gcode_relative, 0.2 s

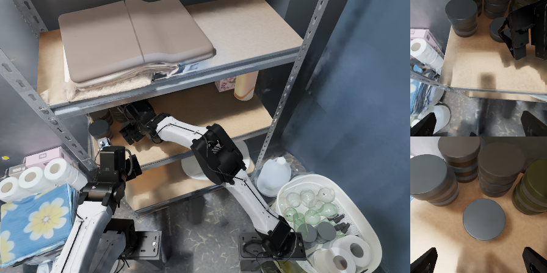R 417 262 433, 47 56 -68, 77 -64 0, 93. L 224 275 474, 65 30 -70, 41 -91 -1, 94. Camera -139 -16 1195, 56 0 -83, 0 -100 0

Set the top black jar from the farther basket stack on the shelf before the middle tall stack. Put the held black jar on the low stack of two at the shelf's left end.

M2
